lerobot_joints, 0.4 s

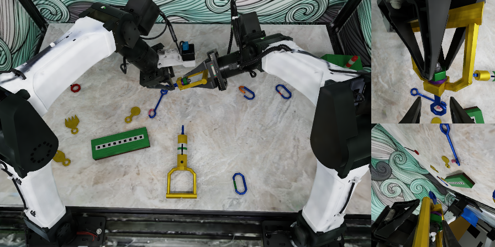R joints 19 117 89 -35 -64 74, 380 -14 160, -10 91 -39, -67 -36 -65, 25. L joints -27 117 107 -64 23 56, 377 41 160, 5 -48 -88, -100 -6 -2, 37. Camera -2 -18 698, 42 3 -91, 2 -100 -2
{"right_j1.pos": 19.4, "right_j2.pos": 117.2, "right_j3.pos": 89.1, "right_j4.pos": -35.0, "right_j5.pos": -63.7, "right_j6.pos": 73.9, "right_grip.pos": 27, "left_j1.pos": -26.5, "left_j2.pos": 117.2, "left_j3.pos": 107.4, "left_j4.pos": -63.9, "left_j5.pos": 23.4, "left_j6.pos": 56.1, "left_grip.pos": 40}

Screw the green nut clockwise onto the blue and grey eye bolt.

{"right_j1.pos": 20.1, "right_j2.pos": 117.5, "right_j3.pos": 88.2, "right_j4.pos": -33.0, "right_j5.pos": -65.2, "right_j6.pos": 70.3, "right_grip.pos": 0, "left_j1.pos": -26.4, "left_j2.pos": 118.1, "left_j3.pos": 107.4, "left_j4.pos": -67.9, "left_j5.pos": 23.6, "left_j6.pos": 52.1, "left_grip.pos": 41}
